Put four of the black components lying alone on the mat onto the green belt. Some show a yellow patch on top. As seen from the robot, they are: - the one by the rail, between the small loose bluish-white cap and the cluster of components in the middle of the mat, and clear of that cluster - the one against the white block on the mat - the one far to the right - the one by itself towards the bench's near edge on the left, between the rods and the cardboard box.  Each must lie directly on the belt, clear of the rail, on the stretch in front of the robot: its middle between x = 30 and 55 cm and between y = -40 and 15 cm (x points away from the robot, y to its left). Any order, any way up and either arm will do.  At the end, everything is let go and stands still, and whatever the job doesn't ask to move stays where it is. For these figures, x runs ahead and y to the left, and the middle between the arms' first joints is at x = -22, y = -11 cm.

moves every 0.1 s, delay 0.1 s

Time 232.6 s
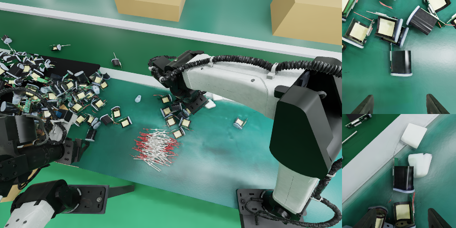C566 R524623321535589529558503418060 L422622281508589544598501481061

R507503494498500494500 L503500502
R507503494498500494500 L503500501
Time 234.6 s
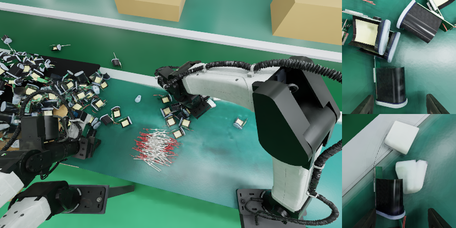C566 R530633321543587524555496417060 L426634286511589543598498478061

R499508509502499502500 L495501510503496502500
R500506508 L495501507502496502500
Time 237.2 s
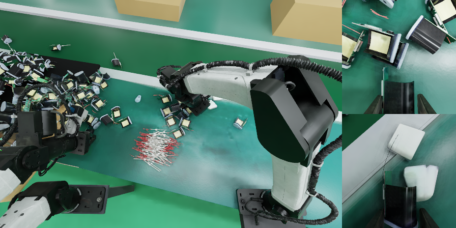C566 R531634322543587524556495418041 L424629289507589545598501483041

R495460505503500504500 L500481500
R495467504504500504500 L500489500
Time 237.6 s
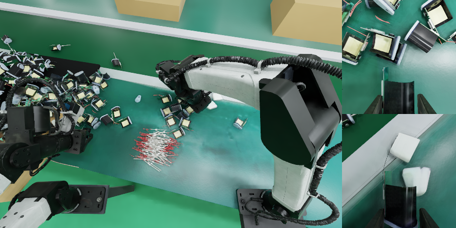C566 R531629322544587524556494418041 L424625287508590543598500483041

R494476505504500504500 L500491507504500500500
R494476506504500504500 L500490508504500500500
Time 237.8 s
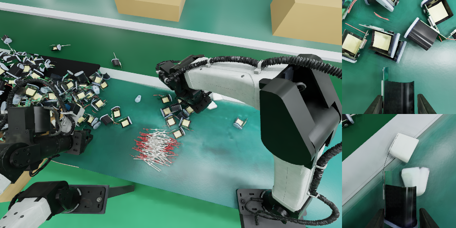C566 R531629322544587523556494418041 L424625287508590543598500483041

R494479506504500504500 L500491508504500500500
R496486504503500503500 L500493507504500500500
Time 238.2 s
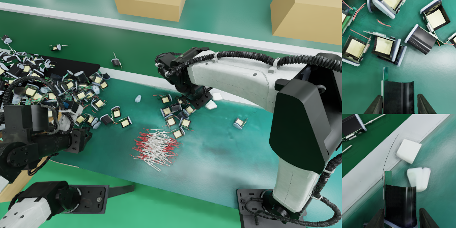C566 R529623324540587527556499417041 L424623288508589545598500483041

R500503500 L500499502
R500503500
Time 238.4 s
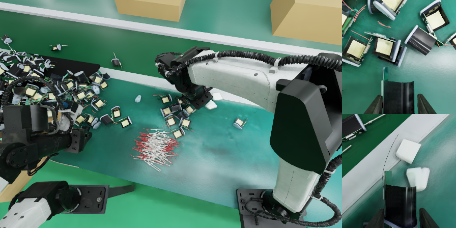C566 R530623323540588527556499417041 L424623288507589545598501483041

R500503501 L500499502
R500503501
R500502500
R500502501
R500502501
R500502500
R499502500
R499502500
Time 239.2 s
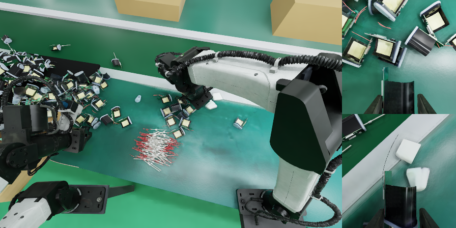C566 R530623323540588527556499417041 L424623289507589546598501483041

R500502500
R499502500
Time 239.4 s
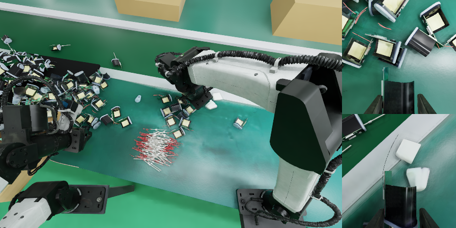C566 R530623323540588527556499417041 L424623289507588546598501483041

R499502500
R501500506 L503499507
R502498512500499500500 L506497514
R504495519500494500500 L510494527
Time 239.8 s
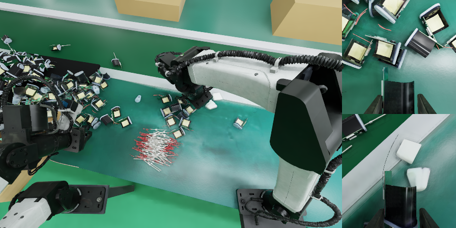C566 R529622324540588527556500417041 L425622290508588547598501482041

R506496523499490499500 L512491537499500500500
R505499521499489498500 L511491538
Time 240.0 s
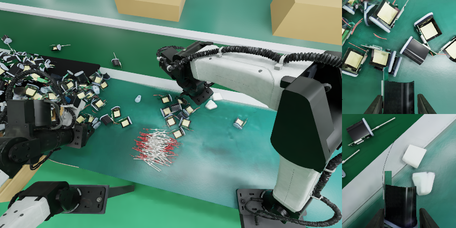C566 R530621326539588528557501418041 L427622292509588547598500481041

R502498526500487499500 L511491540
R500499529501485500500 L512491541502499501500
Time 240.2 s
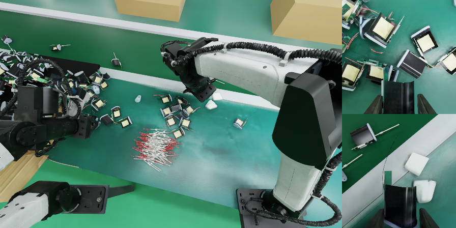C566 R532620329539588528561499421041 L429621298510589544598499480041

R501499532501484500500 L513492543
R501501534501483500500 L514495544
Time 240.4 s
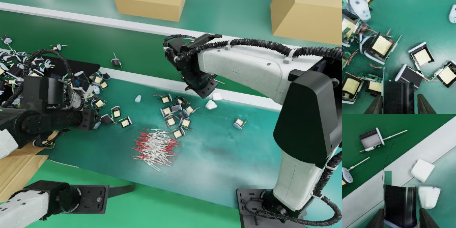C566 R533619333537588531567498426041 L432619306510589545598499480041

R499501535501483500500 L514496544501500501500
R498502535501482501500 L514498543
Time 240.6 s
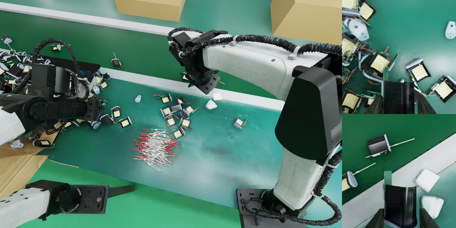C566 R534618336535588532571498429041 L434618311510589545598499479041

R497503535501482501500 L514500543
R497503536502482501500 L514502543
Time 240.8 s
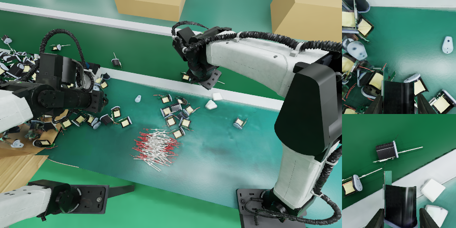C566 R535618341533588534576497435041 L436617318511588546598499479041

R497503537502482501500 L514504542
R496503537502482502500 L514506541499500502500
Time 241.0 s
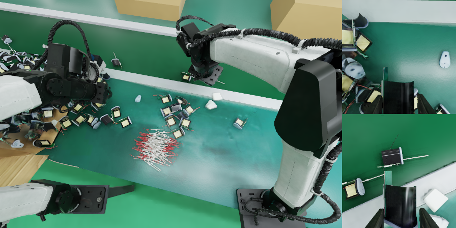C566 R536618345531588536580496441041 L439616325511588546598499478041

R497504538503482502500 L514508541
R497504538503482502500 L515509541
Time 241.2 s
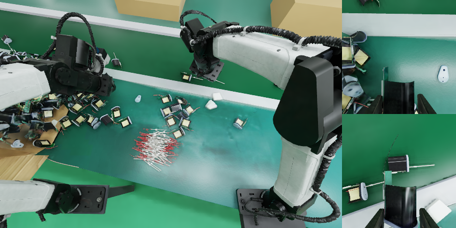C566 R537618350527589538586496449041 L442616334511588547598499478041

R496504538503482502500 L515510540498500502500
R495504539503482502500 L514511539497501502500
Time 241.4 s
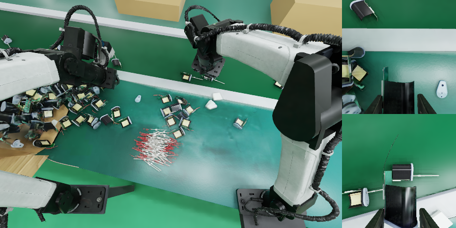C566 R538619354524589539589495456041 L444616342512587548597499477041

R495504538504482503500 L514513537496501502500
R495506537504482503500 L513516534494501502500
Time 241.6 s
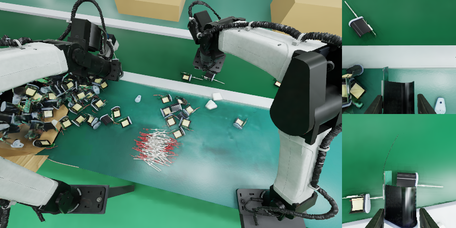C566 R538619359521589540593496463041 L447615350512586550597499477041

R496509537504482503500 L514519530493501503500
R495510539504482503500 L514521528492501503500
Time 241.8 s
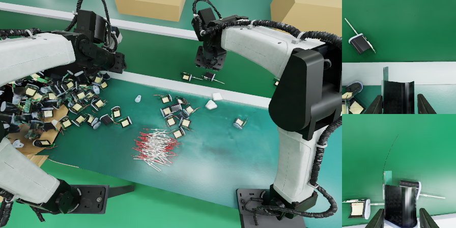C566 R539620362518590541595496468041 L449614357513585551597499476041

R494513537504481503500 L514526527491501503500
R494516535504481503500 L513530527491500503500
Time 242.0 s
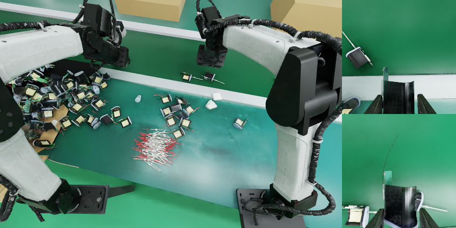C566 R540622366514590541597496475041 L452614364514585552597499475041

R493517532505481503500 L511534525491500503500
R492521529505484503500 L509544517490500503500
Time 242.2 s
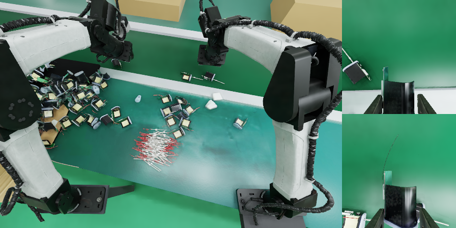C566 R541625370510590541599496485041 L455615373514584552597499475041

R491521526506486503500 L507549510490501504500
R490519524506489504500 L505551504490500504500
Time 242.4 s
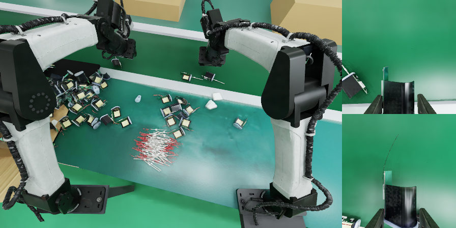C566 R541629372507591541600496492041 L457618378514585552597499475041

R490515522507491504500 L503546501491501503500
R491513519507494504500 L502541497493500503500
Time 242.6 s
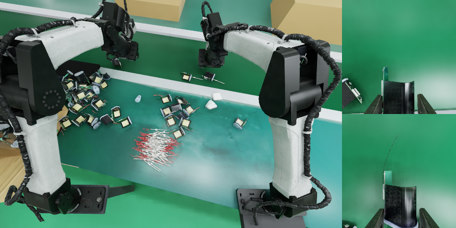C566 R541632374505591541600496497041 L458624380514586550597499474041

R492512517507496503500 L500536495494500503500
R493513514506497503500 L500534495495500503500
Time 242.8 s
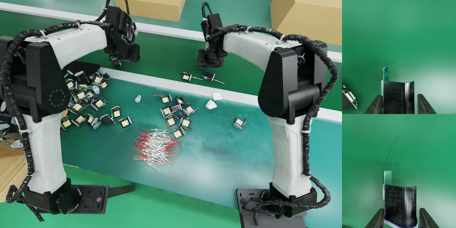C566 R540633375503590543600497499041 L458627380514587548597499474041

R494516511504498503500 L500534496495500502500
R495517508503498503500 L500535496495500502500
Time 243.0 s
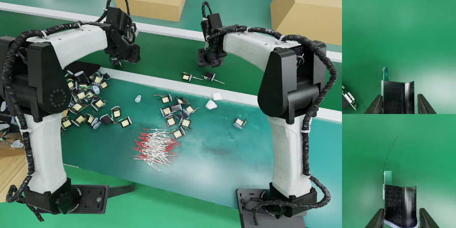C566 R540633376502590544600497500041 L458628380514587548597499474041

R496519507502498502500 L500536495495500503500
R496519506503499502500 L500535494495500502500
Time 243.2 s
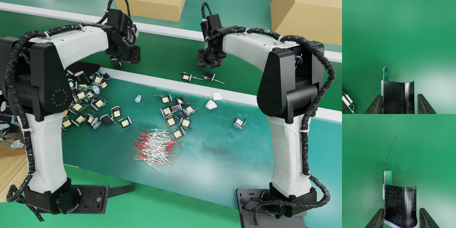C566 R540634377502589545600497500041 L458629380514587548597499474041

R496519506503499502500 L500535494495500502500
R496518506503499503500 L499534493495500502500
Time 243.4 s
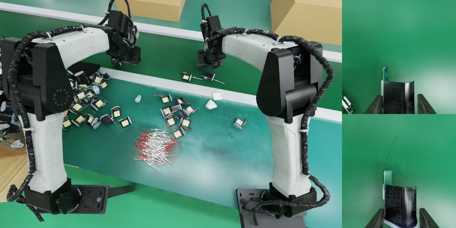C566 R540635377502590544600497501041 L458630381514587548597499474041

R496515507503499503520 L499534491495500503519
R496512507503499503520 L499533490494500503519
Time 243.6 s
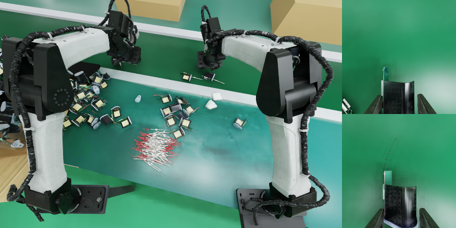C566 R540636377502590544600497501044 L458631382514586549597499474044

R496512506503499502512 L499532490494500503512
R496512506502499502500 L498532490494500503500
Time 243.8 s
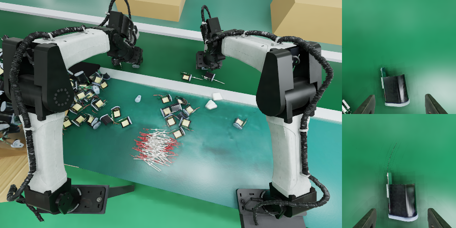C566 R540636377502589545600497501060 L459631382514586549597499474058

R496512506502499502500 L498531490494500503500
R497511505 L498529489494500503500
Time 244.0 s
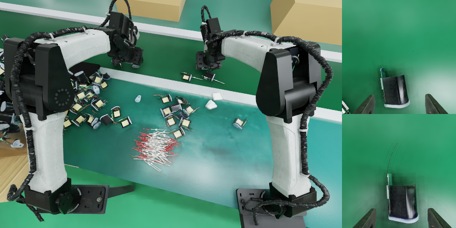C566 R540637377502589545600497501060 L459631382514586549597499474059

R498506504 L498519492495500502500
R498500504 L499507497
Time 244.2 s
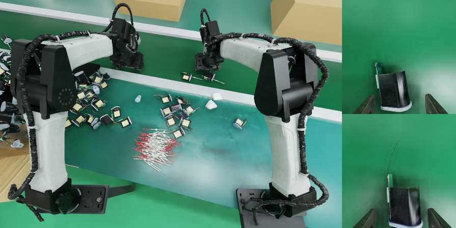C566 R539639377501589545600498501060 L458638379512588545597500474059

R499499502
hold
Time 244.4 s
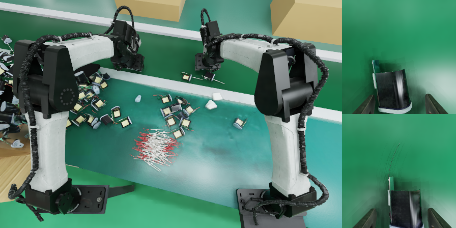C566 R539639378500589546600499501060 L458639379512589545597500474059

hold
hold
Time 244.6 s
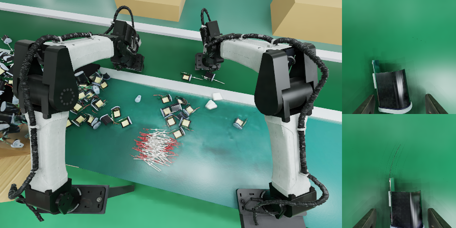C566 R539639378500588547600499501060 L458639379512589545597500474059

hold
hold
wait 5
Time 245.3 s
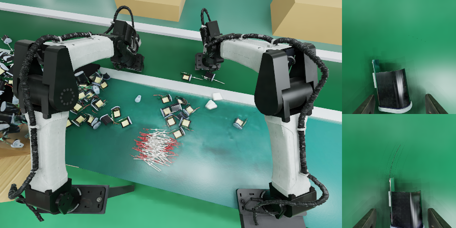C566 R539639378500588547600499501060 L458639379512589544597500474059

R500491500 L500491500
R500482499 L500483500
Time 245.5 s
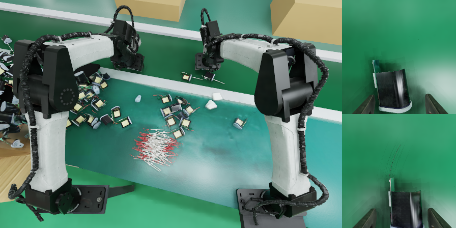C566 R539639378500588547600499501060 L458639379512589544597500474059

R501462493500501500500 L502465497500502500500
R503442488500503500500 L504449494500504500500
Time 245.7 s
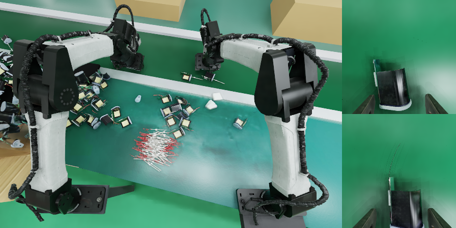C566 R539639378500589546600499501060 L458638379511589543597500474059

R506436477501506501500 L509447487500509501500
R507432470504509502500 L513446481501513501500
